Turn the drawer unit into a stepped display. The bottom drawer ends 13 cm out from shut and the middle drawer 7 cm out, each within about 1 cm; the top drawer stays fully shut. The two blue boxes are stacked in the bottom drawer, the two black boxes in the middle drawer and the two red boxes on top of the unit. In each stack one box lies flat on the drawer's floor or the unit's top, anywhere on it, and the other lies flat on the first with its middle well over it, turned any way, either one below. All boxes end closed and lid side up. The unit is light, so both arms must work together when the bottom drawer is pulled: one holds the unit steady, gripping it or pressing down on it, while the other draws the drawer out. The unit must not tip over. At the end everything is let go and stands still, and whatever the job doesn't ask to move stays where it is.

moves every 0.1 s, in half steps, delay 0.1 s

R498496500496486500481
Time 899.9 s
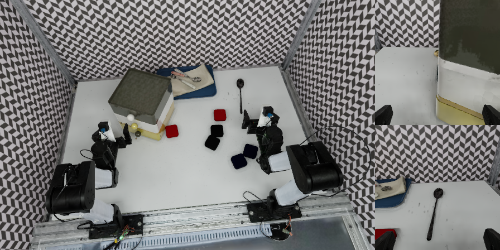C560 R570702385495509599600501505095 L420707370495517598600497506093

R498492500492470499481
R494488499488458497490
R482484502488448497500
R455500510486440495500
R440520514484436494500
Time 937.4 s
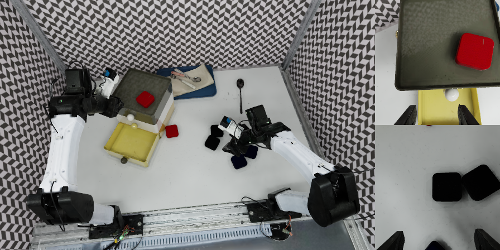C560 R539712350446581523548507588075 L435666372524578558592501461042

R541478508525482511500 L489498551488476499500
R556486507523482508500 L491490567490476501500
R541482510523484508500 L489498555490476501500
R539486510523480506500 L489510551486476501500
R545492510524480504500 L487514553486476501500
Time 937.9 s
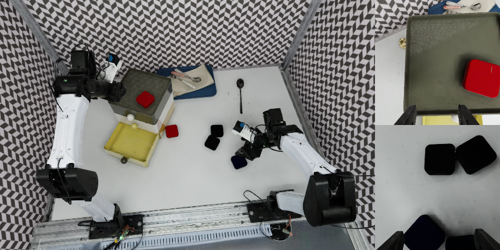C560 R551716347445581520544508590075 L436663383522580556593501462042

R561502510522480504500 L489512567488476501500
R545498512522482504500 L489518551488478499500
R543500512522480502500 L489540535486478499500
R543498512522482502500 L486552521488478499500
R549500515522484502500 L488554523490478499500
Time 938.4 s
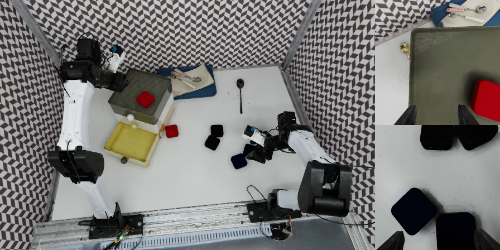C560 R563721345444581516538508592075 L436665392521582553593500463042

R544498518522486500500 L487556527492478499500
R528490521524486500500 L487540529496478500500
R518492526524488500500 L487540527498478500500
R511494531524490500500 L486540523498478500500
R509498531522494500500 L486542519498478500500
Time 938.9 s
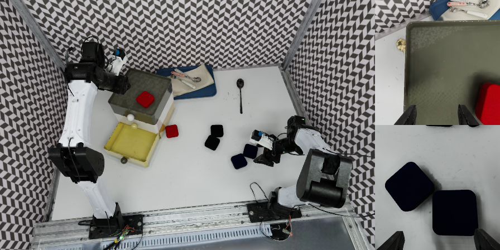C560 R570725343443581513533508594075 L437671394521584550593499464042

R509498533522496500500 L486530517500478500500
R509498533522498500500 L486518517502478500500
R509498535522498500500 L486510515504480500500
R509500535522498500500 L485510513504480500500
R508498537522498500500 L485510511504480500500
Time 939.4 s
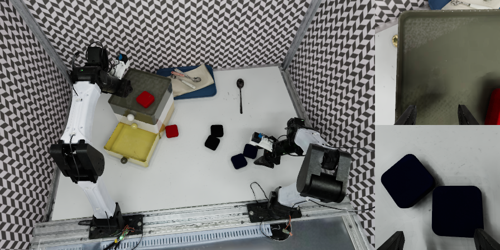C560 R570728342443581512531509595075 L437677395521585549593498464042

R508496537522498498500 L485502509504480500500
R508496537520498498500 L485492509506478501500
R508496537520500496500 L485488507506478501500
R508494537520500496500 L485488505504480500500
R511494535521500494500 L485488505504480500500
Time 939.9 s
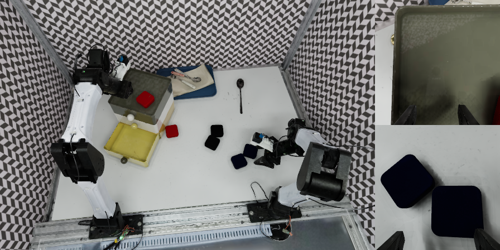C560 R570728342441580512531509595075 L437679395520585549593498464042

R511496535521500494500 L485490505504480500500
R511496535521500494500 L485488505504480500500
R511496535521500494500 L485490505504480500500
R511494535521500494500 L485490505504480500500
R511496535521500494500 L485490505504480500500
R511496535521500494500 L485490505504480500500
R511494535521500494500 L485490505504478500500
R511494535521500494500 L488490503502480498500
R511494535521500494500 L492492503502484498500
R511496535521500494500 L492496503500488498500
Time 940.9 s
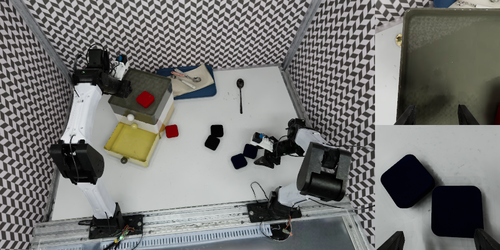C560 R570728342441580512531509595075 L436678396518584551595499468042

R510494537521500494500 L494498501500490498500
R511496535521500494500 L496498502500490498500
R511494535521500494500 L496498502500490498500
R510494537521500494500 L494498501500490498500
R511496535521500494500 L496498502500490498500
R510494537521500494500 L496498502500490498500
R510494537521500494500 L496498502500490498500
R511496535521500494500 L496498502500490498500
R511496535521500494500 L496498502500490496500
R511496535521500494500 L496498502500492498500
R511494535521500494500
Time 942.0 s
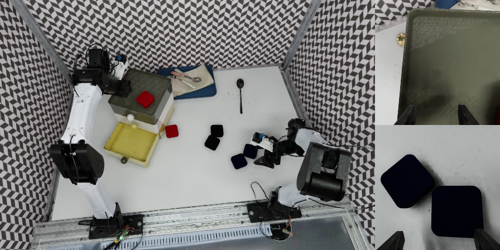C560 R570728342441580512531509595075 L435678396517584551595499470042

R511494535521500494500
R511494535521500494500
R511494535521500494500
R511486535520500496500 L498506500
R511478533520500496500 L500512500
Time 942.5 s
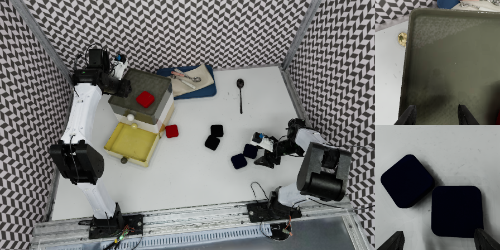C560 R570728342441580512531509595075 L435678396516584551596499472042

R511470533520500496500 L500520500
R509462533520500498500 L500520502
R507462533520500498500 L500514504
R507456533522500498500 L500510504
R507454535524500498500 L500512502
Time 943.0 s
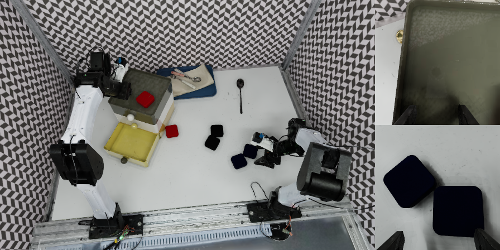C560 R570728342441580511531510595075 L435682396516584551596499472042

R504452537524500500500 L500516502
R502454540526502503500 L500520500
R496456544525504507500 L500526500
R494454546525506509500 L500530498
R496458544525506507500 L500530498
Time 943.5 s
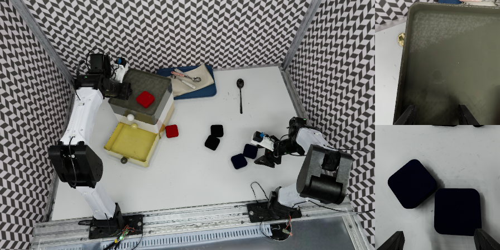C560 R570725342440579512531509595075 L435681396516583554596499472042

R498460542524504504500 L500530498492500499500
R500462540524504502500 L500530498492500499500
R502464540524504502500 L500528496492500499500
R502464540524504500500 L500528496492500499500
R502466540524502500500 L500530496490500499500
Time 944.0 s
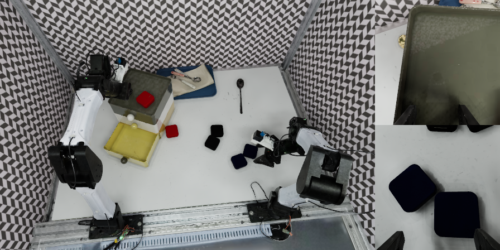C560 R569724343439578513532509594075 L435681397516582555596500472042

R502466540524502500500 L500530496490500499500
R504466541524502500500 L501530494490500499500
R504466541524502500500 L501530494490500499500
R504466541524502500500 L500530496490500499500
R504466541524502500500 L501530494490500499500
R504466541524502500500 L501530494490500501500
R502470536522502500500 L501530494490500501500
R502480524516502502500 L501530494490500499500
